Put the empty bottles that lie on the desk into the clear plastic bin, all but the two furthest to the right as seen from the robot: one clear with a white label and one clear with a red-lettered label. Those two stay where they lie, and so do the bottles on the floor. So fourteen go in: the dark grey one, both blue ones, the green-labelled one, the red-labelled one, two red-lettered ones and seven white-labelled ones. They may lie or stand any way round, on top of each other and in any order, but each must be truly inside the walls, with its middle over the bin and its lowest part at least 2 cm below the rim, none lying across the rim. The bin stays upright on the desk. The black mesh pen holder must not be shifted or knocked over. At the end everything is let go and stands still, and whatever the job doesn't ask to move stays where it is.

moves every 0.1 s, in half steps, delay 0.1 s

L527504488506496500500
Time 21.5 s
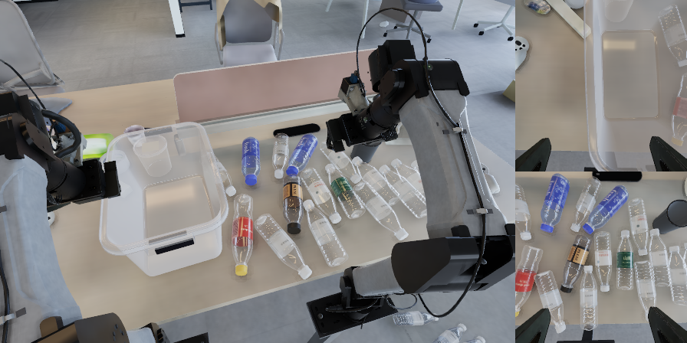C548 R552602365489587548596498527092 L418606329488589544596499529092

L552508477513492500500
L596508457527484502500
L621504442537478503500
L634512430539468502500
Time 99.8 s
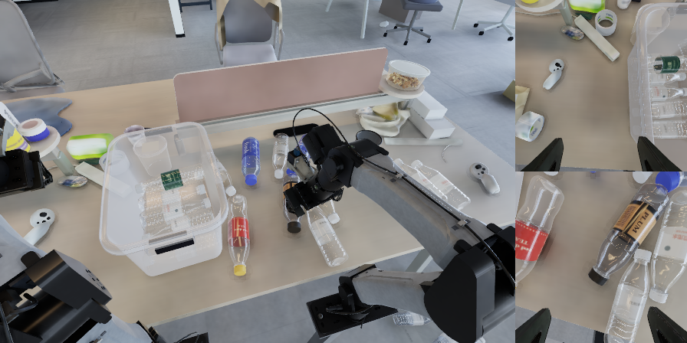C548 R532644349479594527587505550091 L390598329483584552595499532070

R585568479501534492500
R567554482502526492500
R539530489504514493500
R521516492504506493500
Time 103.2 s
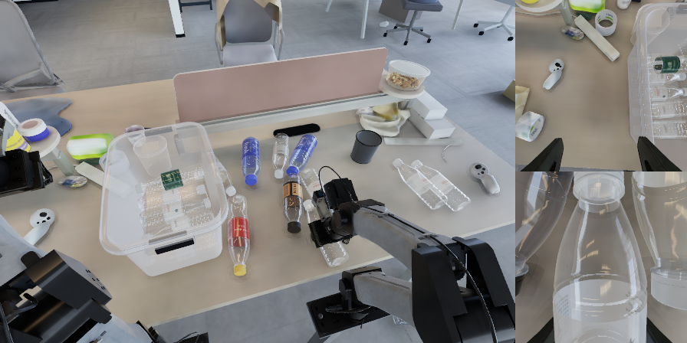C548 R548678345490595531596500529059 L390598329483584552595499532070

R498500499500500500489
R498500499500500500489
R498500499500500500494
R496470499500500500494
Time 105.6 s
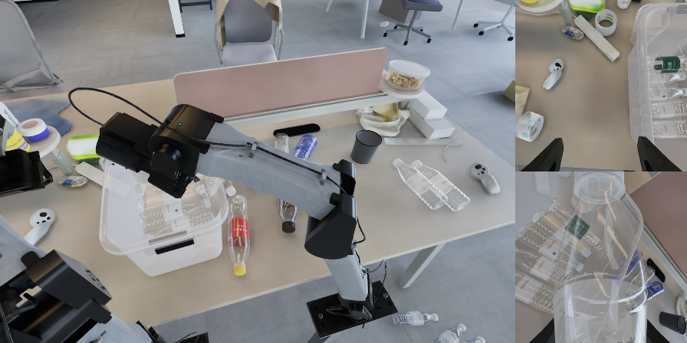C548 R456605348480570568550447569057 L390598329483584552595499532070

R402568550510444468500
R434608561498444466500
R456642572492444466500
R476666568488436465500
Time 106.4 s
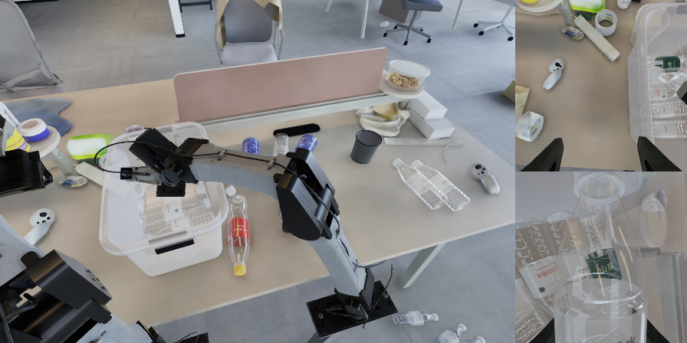C548 R438642369460576551495443582057 L390598329483584552595499532070

R487594506491452489500
R487572500492466491500
R489554501493476496500
R493534502496484499514
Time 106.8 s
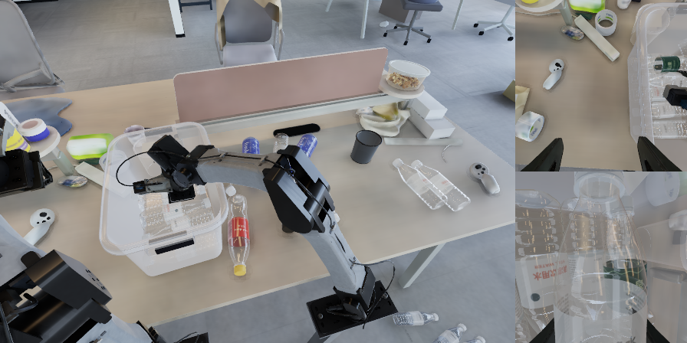C548 R437655371455580539475447581057 L390598329483584552595499532070

R497522501496490499513
R499516502497494497508
R499514502
R499514504
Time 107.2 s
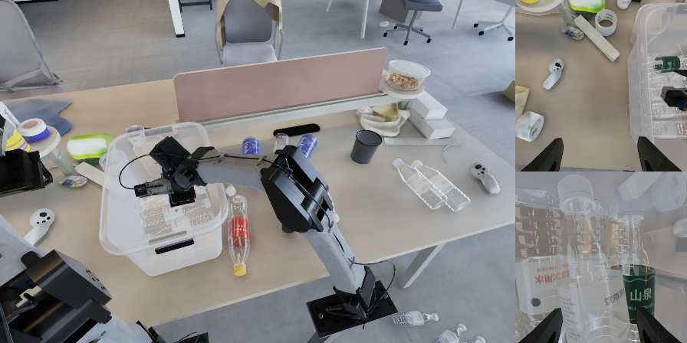C548 R436657371453580537472447580069 L390598329483584552595499532070

R501514504
R501510504
R499502504
R497494501
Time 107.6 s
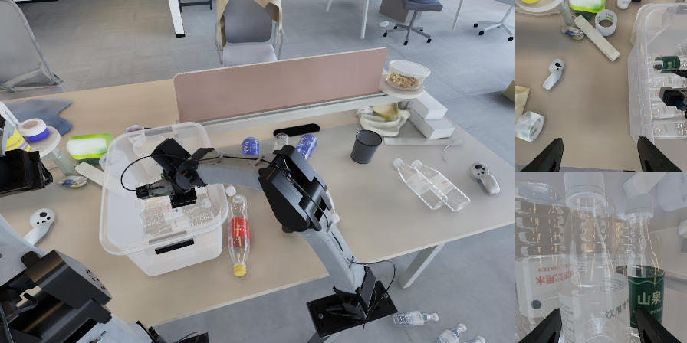C548 R436659371454581535471448580069 L390598329483584552595499532070

R497492501
R495492503
R496492501
R497496501
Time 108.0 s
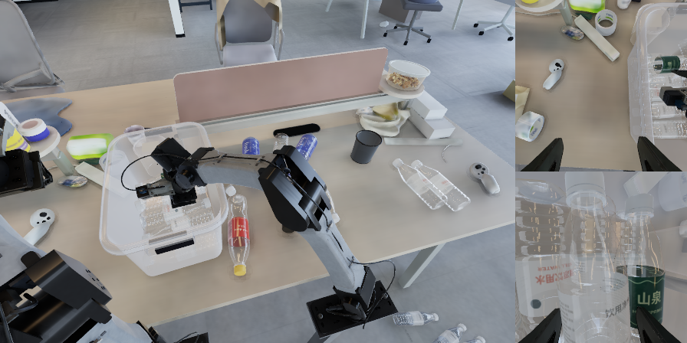C548 R436659372454581535470448580069 L390598329483584552595499532070

hold
hold
R507472490497502501500
R517444478496504501500
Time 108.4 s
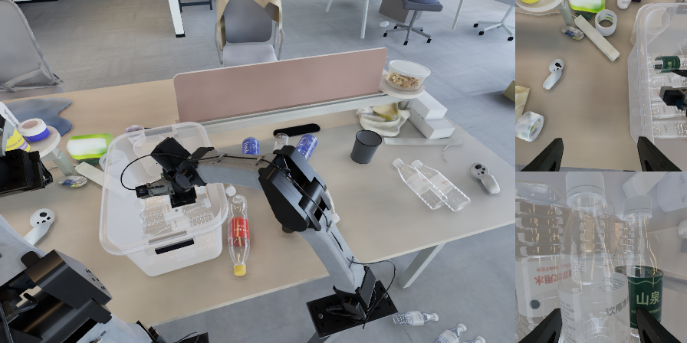C548 R437659371454582535470449581069 L390598329483584552595499532070

R538394474486512504500
R550338476482520511500
R561288488476532522523
R569270501474542529523
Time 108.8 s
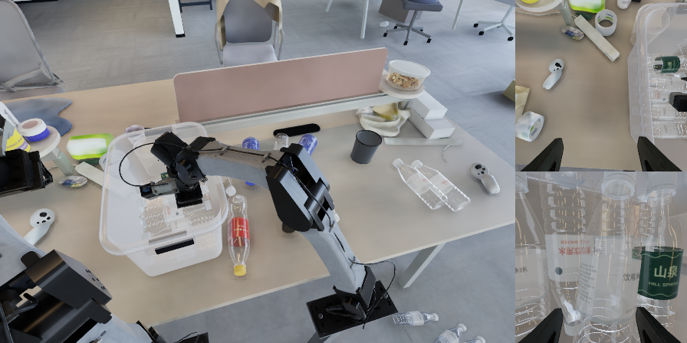C548 R445652366465590526470463588075 L390598329483584552595499532070

R589292505469554530511
R602322503464560528500
R619366503462568528500
R630392508464574528500
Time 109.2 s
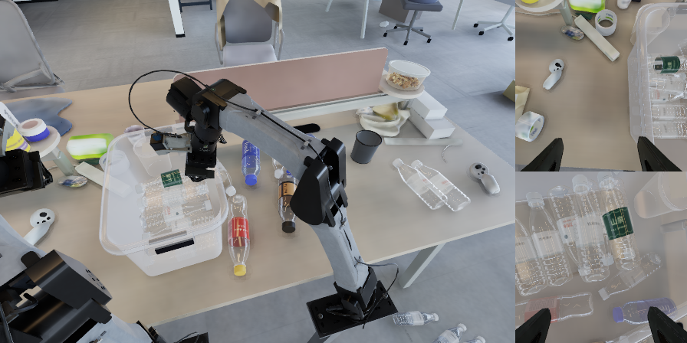C548 R462623368465592520498478598091 L390598329483584552595499532070

R647438507469578526500
R658474505472578522500
R659518501479574519500
R654546503484570516500
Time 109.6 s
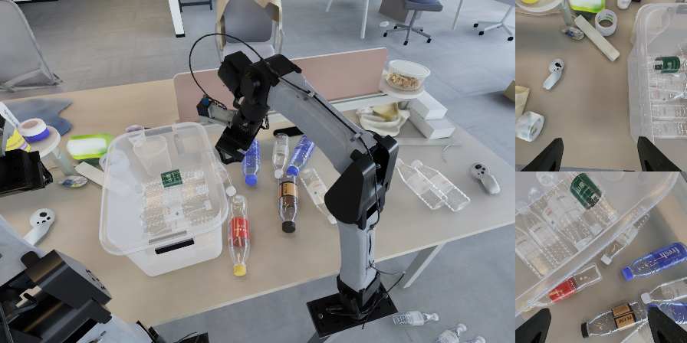C548 R487616373464591521539495592091 L390598329483584552595499532070

R650570504488564511500
R646578505489558507500
R642586504492554504500
R639590505497552501500
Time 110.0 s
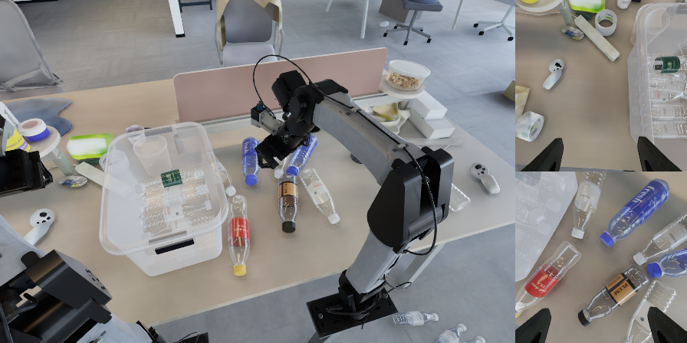C548 R513628377469591528569502572091 L390598329483584552595499532070

R638594502498550499500
R638596502499550497500
R627592503499546496500
R618586500499542496500
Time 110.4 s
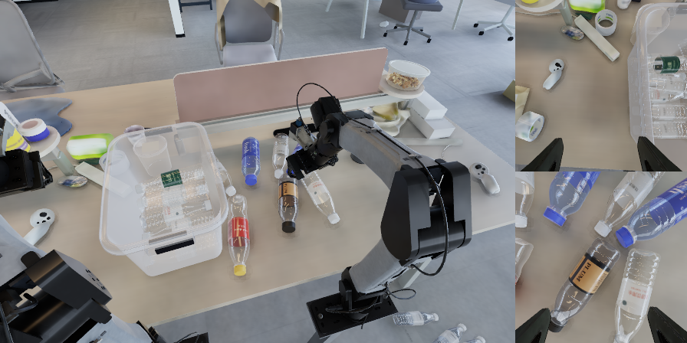C548 R535644380477591534587503550091 L390598329483584552595499532070

R594568496500532494500
R573556494500526494500
R541536490499516496500
R523524486497510497500
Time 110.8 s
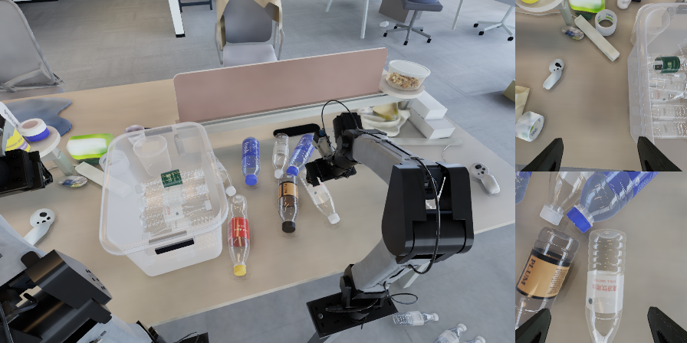C548 R550654382484591539594502534091 L390598329483584552595499532070

R511518487497506497500
R508516488497504497500
R508516488497504497500
R508516488497504497500
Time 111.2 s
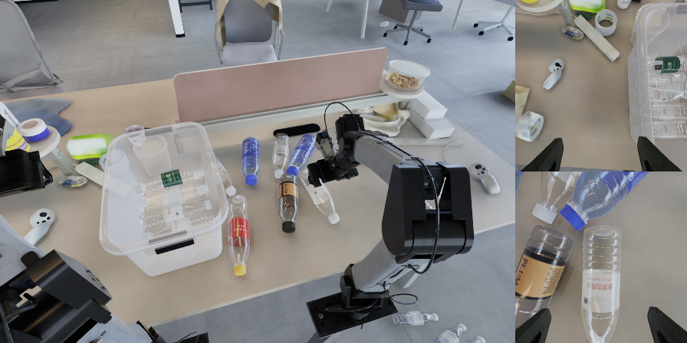C548 R551655382484591538594502533091 L390598329483584552595499532070

R507512490
R506506494
R503500499
hold
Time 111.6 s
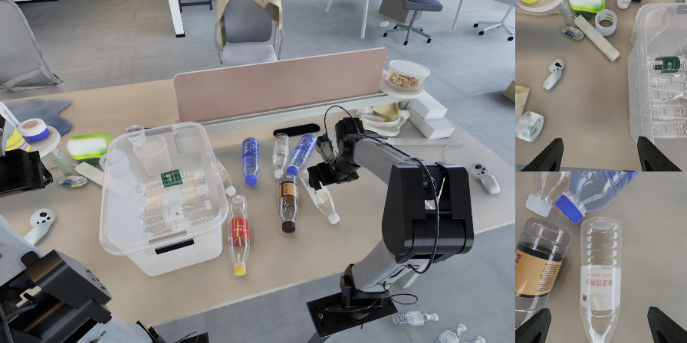C548 R551657381486592537595502532091 L390598329483584552595499532070

hold
hold
hold
R496522499502502501494
R492546498502504501494
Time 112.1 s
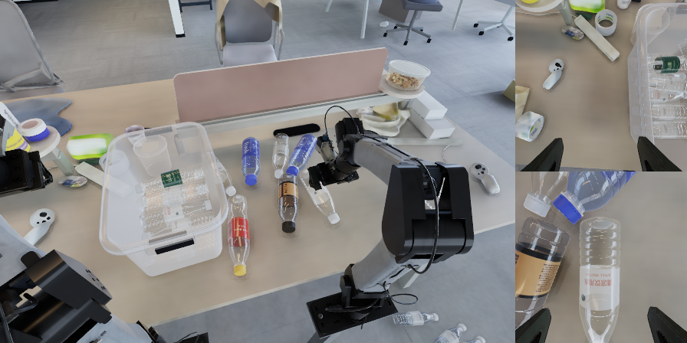C548 R552657381486592538595501532090 L390598329483584552595499532070

R494574492
R495588490
R495586490492500499500
R496578486490500499500
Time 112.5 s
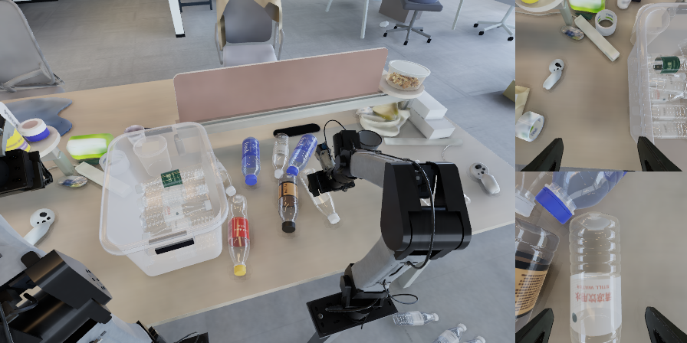C548 R552667382487590541596501529086 L390598329483584552595499532070

R494556492494498500500
R494544494
R494530494494498500500
R494520494494498500500
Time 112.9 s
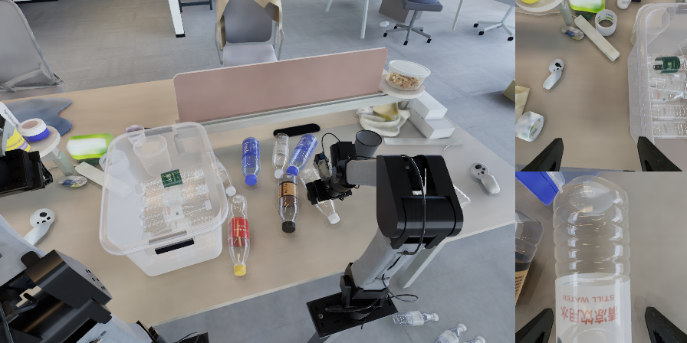C548 R552675381487591540596501528086 L390598329483584552595499532070

R493514496496498499494
R493512496496498499494
R493514496496498499489
R493510496496498501489
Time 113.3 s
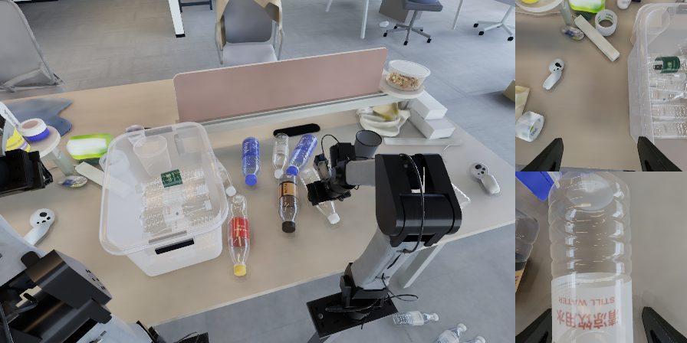C548 R552676381488591540596501528079 L390598329483584552595499532070

R495506496498498499489
R496502499500498500489
R496500499500498500489
R498500499500500500489
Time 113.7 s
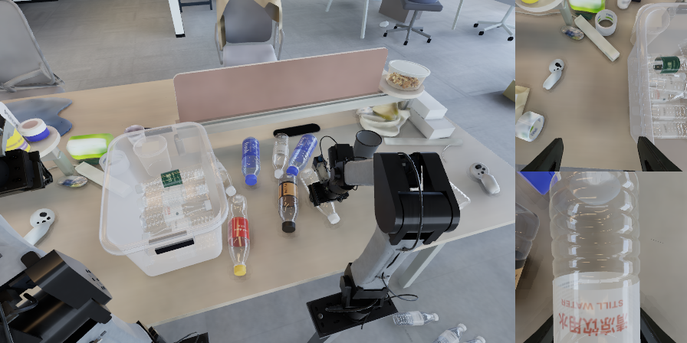C548 R552677380488592538596501529060 L390598329483584552595499532070

R500500500500500500489
R500500500500500500489
R500500500500500500489
R500500500500500500494
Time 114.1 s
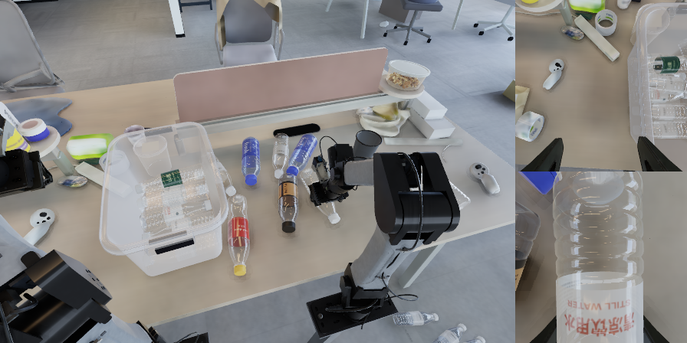C548 R551677380488592538596501529057 L390598329483584552595499532070

R500500500500500500494
R496470499500500500494
R494440498499500502504
R472390497503502503500
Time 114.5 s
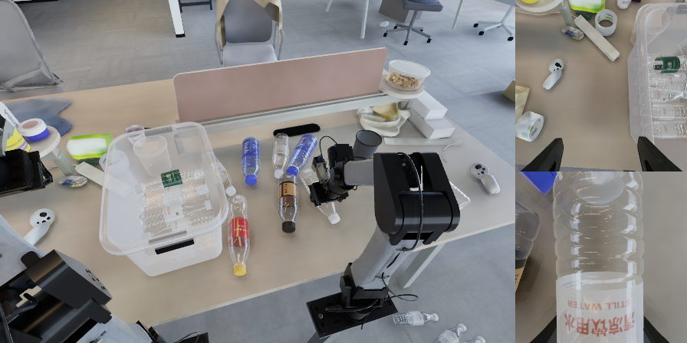C548 R551677379488592536596502529057 L390598329483584552595499532070

R453348504509504505500
R425322512518506508500
R411318509520510511500
R399334493515512513500
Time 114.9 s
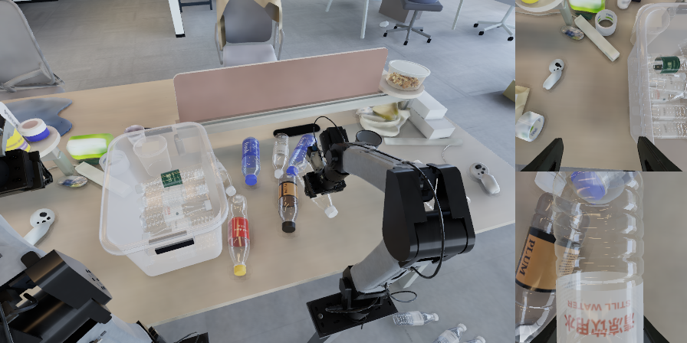C548 R542659374486594531595504531057 L390598329483584552595499532070

R395346487510514514500
R390352483510514516500
R386356482508512515500
R380366480505512516500
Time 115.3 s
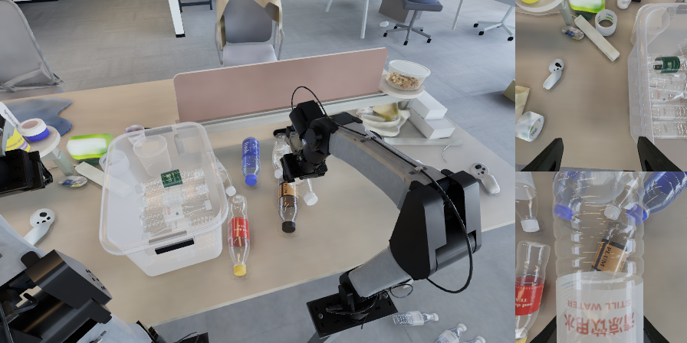C548 R523637369481593532595508531057 L390598329483584552595499532070

R375380479501510515500
R371394475501508515500
R368400474501506515500
R362410472503500516500
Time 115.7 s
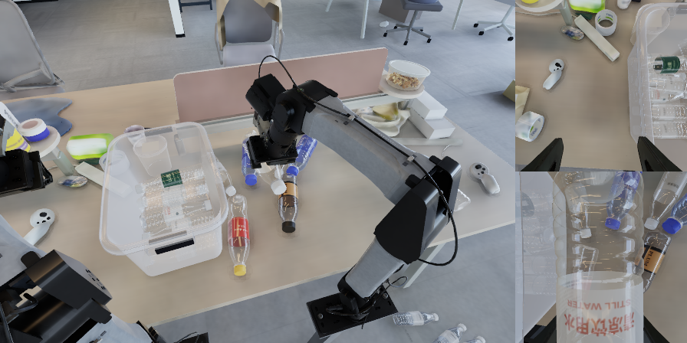C548 R500619363475592530593514533057 L390598329483584552595499532070

R357420473505496516500
R352444469506488514500
R348462468506480513500
R356500471508466509500
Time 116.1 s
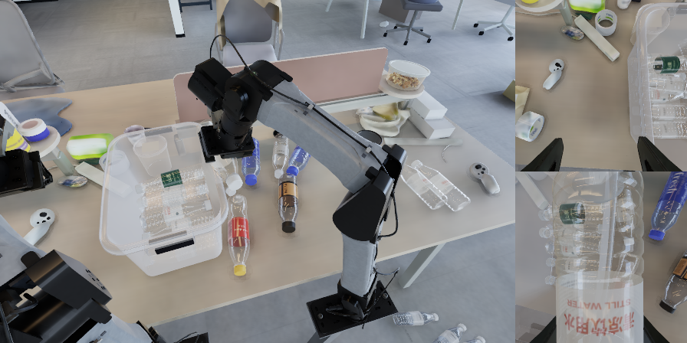C548 R474609357466590528589521542057 L390598329483584552595499532070

R363530475509452505500
R382564481511430499500
R392586484512410495500
R419602484514392490500
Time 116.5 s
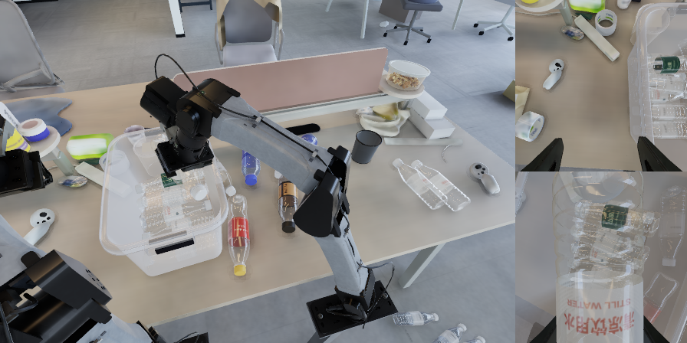C548 R451617354459588522575519563057 L390598329483584552595499532070

R440620483515382486500
R460628487514378488500
R473624493518376491500
R485610500516386497500
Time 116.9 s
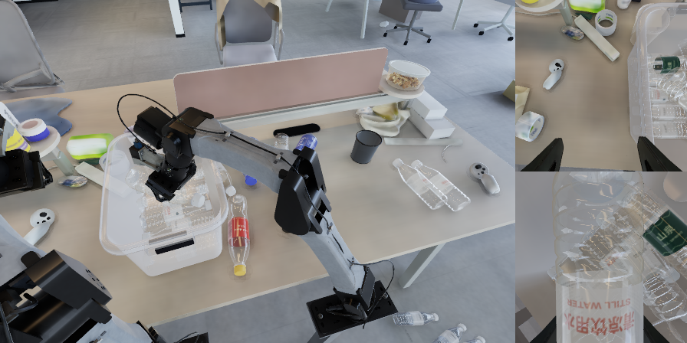C548 R441637351459591504532510594057 L390598329483584552595499532070

R493596508515396500500
R499578508511416504500
R498564508508430507500
R498546506506450508500
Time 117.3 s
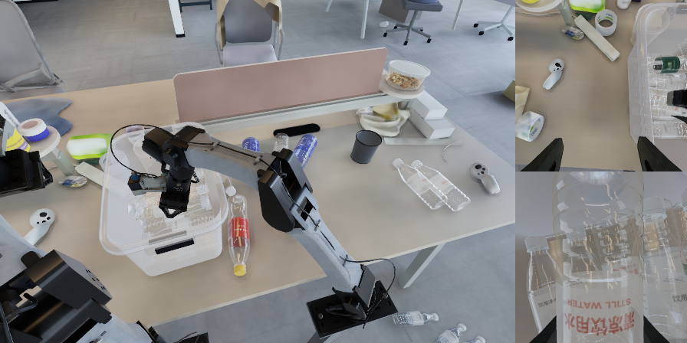C548 R440654352464593491485504599057 L390598329483584552595499532070

R501536504502466507500
R503522505498480506514
R504512506496490505513
R504506508496494505508
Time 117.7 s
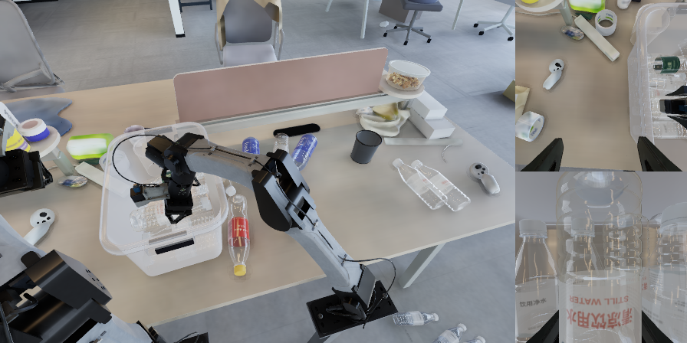C548 R439660351464592488468500595065 L390598329483584552595499532070

R506504508495496503500
R504500508495498503500
R504498508495498503500
R502498507
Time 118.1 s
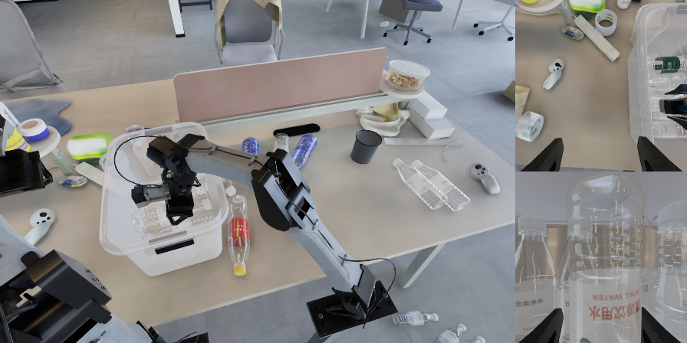C548 R439660352463592487467501594069 L390598329483584552595499532070

R501500504
hold
R497494501
R497492501
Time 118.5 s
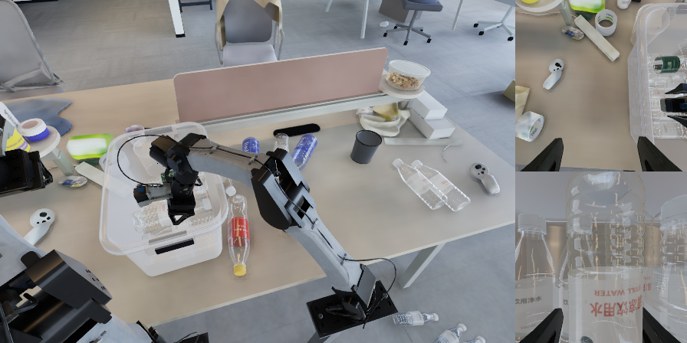C548 R440661352463592485466502594069 L390598329483584552595499532070

R497494501
R499496502
hold
hold
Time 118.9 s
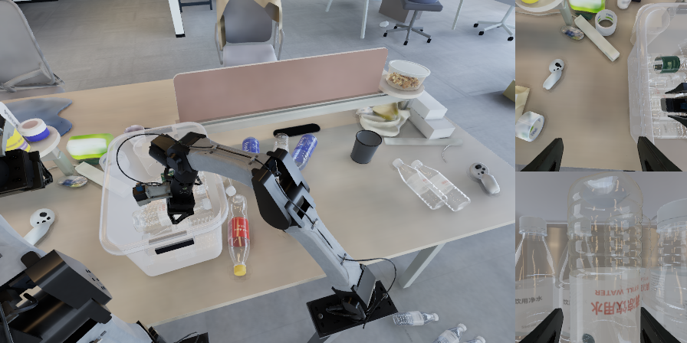C548 R440660352463592485466502594069 L390598329483584552595499532070

hold
R503470505501504503500
R508440509503506503500
R519392527508514509500
R527356547515524513500
R544330567521536519500
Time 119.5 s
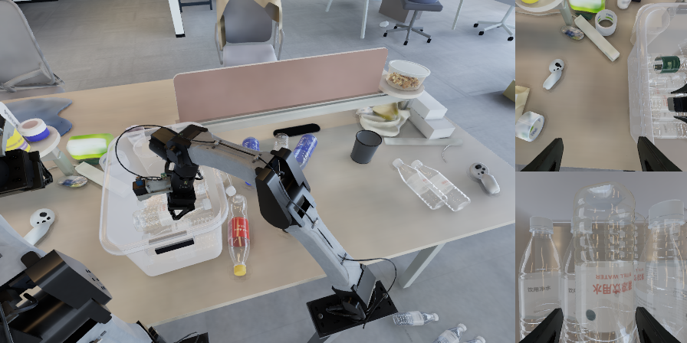C548 R442654354464592485469503595069 L390598329483584552595499532070

R555306578527546526500
R572304588529556526520
R586318593528562524520
R601354604522574517509
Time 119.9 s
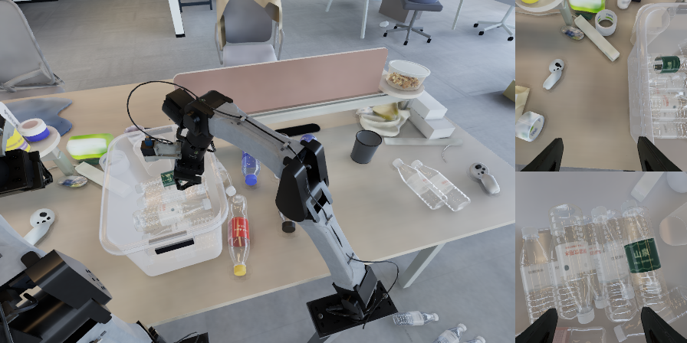C548 R450631367453588503490491599084 L390598329483584552595499532070

R613384612517582514500
R625424622512592508500
R630450626509600505500
R630482626506602500500
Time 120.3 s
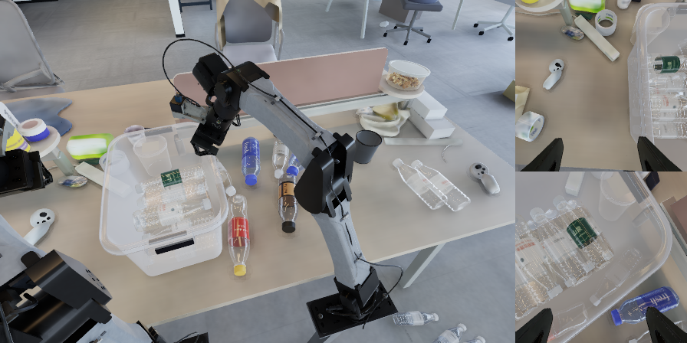C548 R466618385455585527530486594088 L390598329483584552595499532070

R626506625504604499500
R620536623505600497500
R614568623501598496500
R611604613497594495500
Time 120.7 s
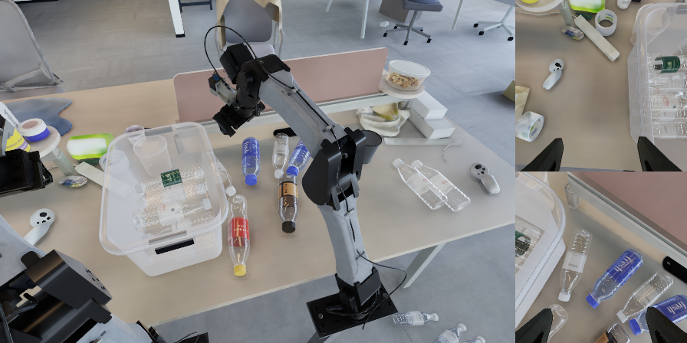C548 R487620408475584548575485565088 L390598329483584552595499532070

R609626606496590494500
R609630598499586496500
R609628594504582495500
R602618581506576494500
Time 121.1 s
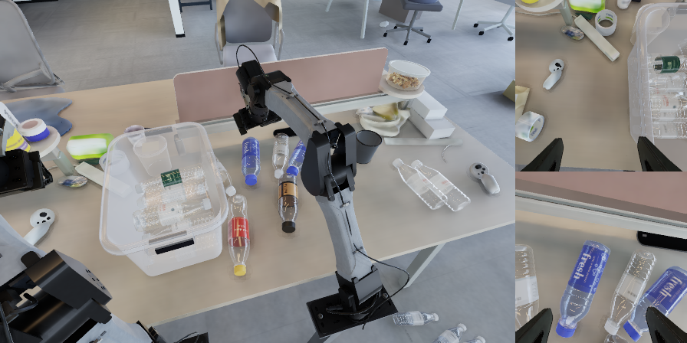C548 R500637423494585552593486534088 L390598329483584552595499532070

R593612570508570494500
R576590552508556494500
R563572539508546494500
R544542520506532494500
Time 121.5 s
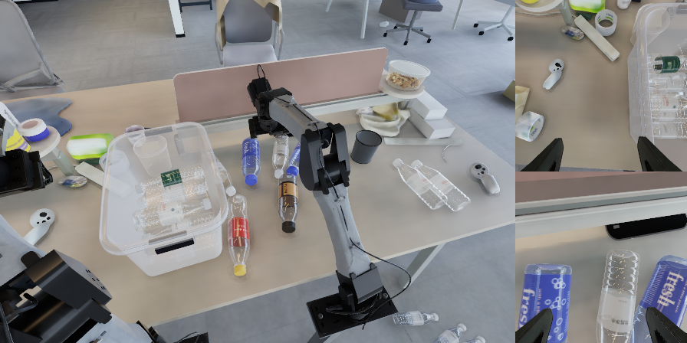C548 R511654435510584553599485504088 L390598329483584552595499532070

R529522509504520493500
R517506506506514494500
R513500504506510494500
R511502504504508493500
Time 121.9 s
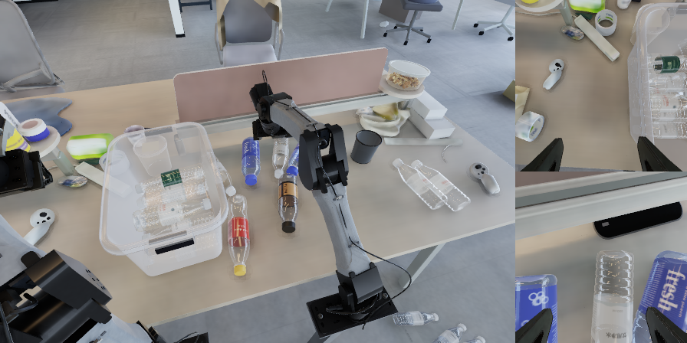C548 R514658437515584552599485496088 L390598329483584552595499532070

R511502504504508493500
R510502503504506495500
R506504502503504497500
R503506499
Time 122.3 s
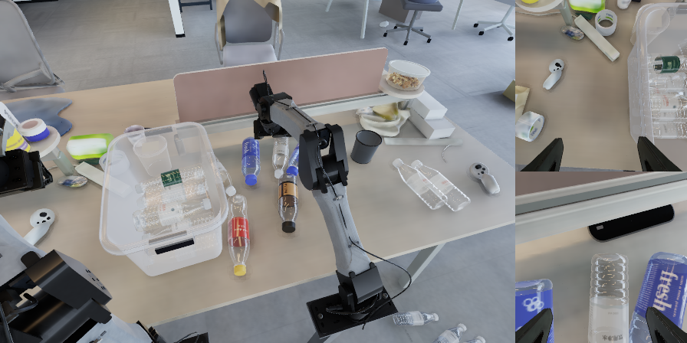C548 R516657438518582554598483493088 L390598329483584552595499532070

R502508494
R499504496
R497504497
R496500499
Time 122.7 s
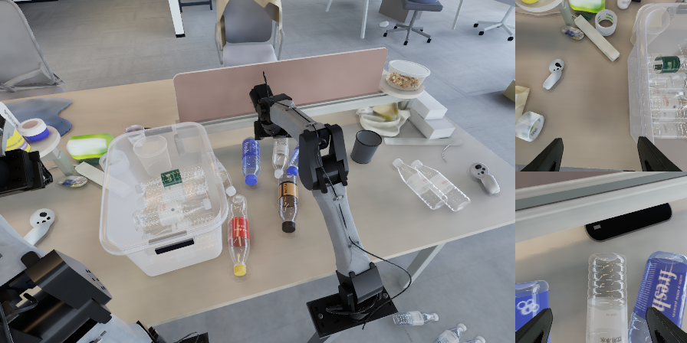C548 R516658437519582554598482492088 L390598329483584552595499532070

R496498499
hold
R506514502500502500494
R517530507500506500494
R518548504498506499491
R520558502498504499494
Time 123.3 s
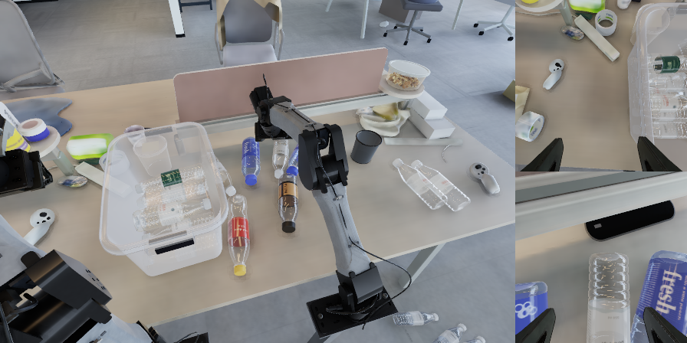C548 R516660438519582554598483492082 L390598329483584552595499532070

R523568499
R526568498
R523560499
R521556499
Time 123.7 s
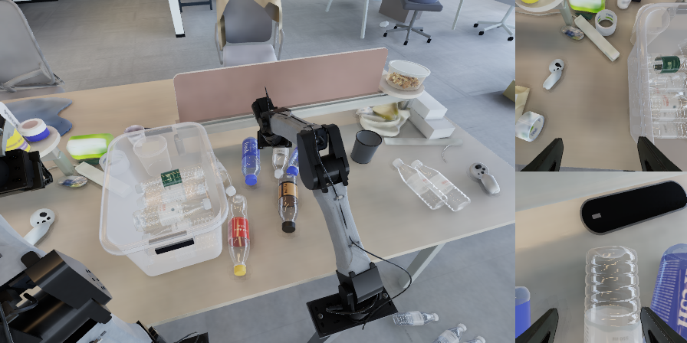C548 R518670438520582554598483490078 L390598329483584552595499532070

R517548499
R515542499
R513528500
R512516502
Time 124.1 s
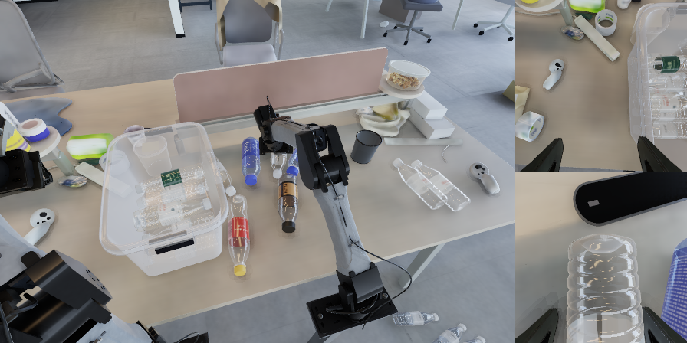C548 R520677437520582554598483489078 L390598329483584552595499532070

R510510503
R510508503
R510508503498500499494
R510508503498500499494
R508508502498500499489
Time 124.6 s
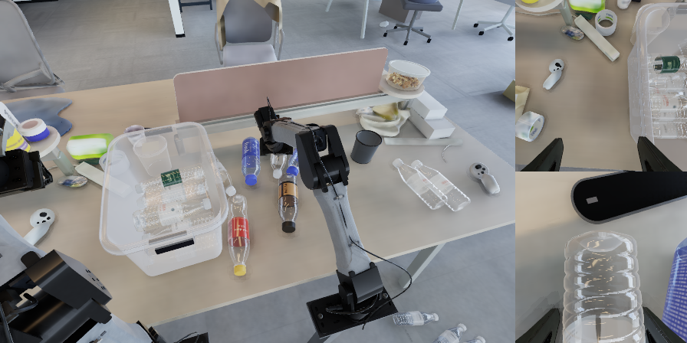C548 R520678437521582553598482489072 L390598329483584552595499532070

R504508501498498499489
R502508501500498500489
R498508499500500500489
R499510496497500501489
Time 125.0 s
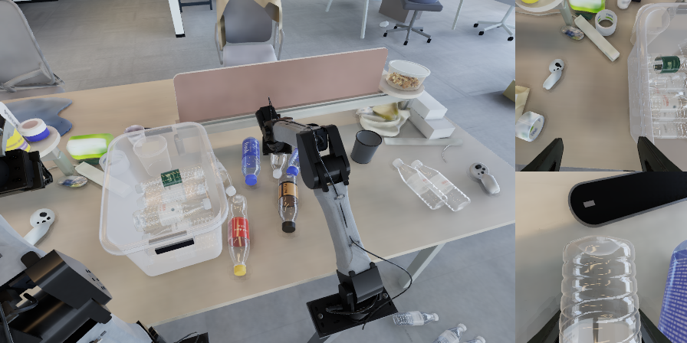C548 R521677438521581554598482489059 L390598329483584552595499532070

R500510494497500501489
R500510494497500501489
R500510494497500501494
R500508494496500501494
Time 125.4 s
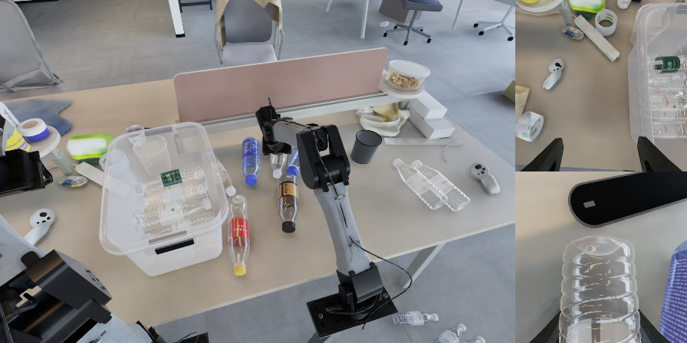C548 R521677438521581554598482489057 L390598329483584552595499532070

R500508494496500501494
R499508496497500501504
R499508496
R499508496
R490478493
R480448491
R458398480500494506500
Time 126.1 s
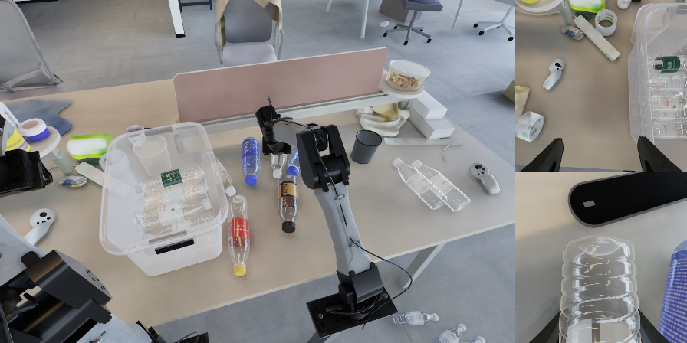C548 R521677437521582553598482489057 L390598329483584552595499532070

R433352474506490513500
R411312463514484521500
R387272453522480530500
R378244448530476537500
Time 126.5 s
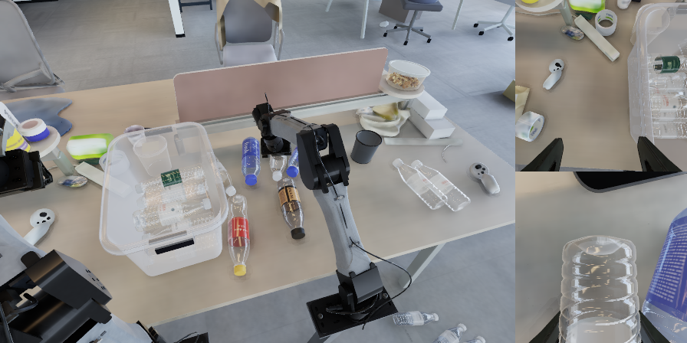C548 R516670426518590540598481497058 L390598329483584552595499532070

R382236443531478540500
R387248432529476541500
R388266422525476540500
R386284409523474539500
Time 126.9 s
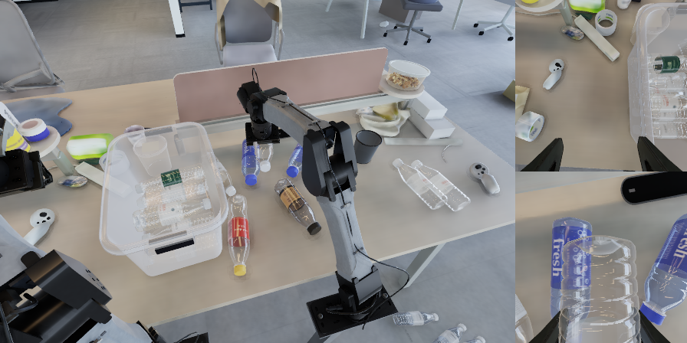C548 R502647416503590544600494507058 L390598329483584552595499532070

R384292402523472541500
R384300391523470541500
R384304383522470543500
R383318374521466540500
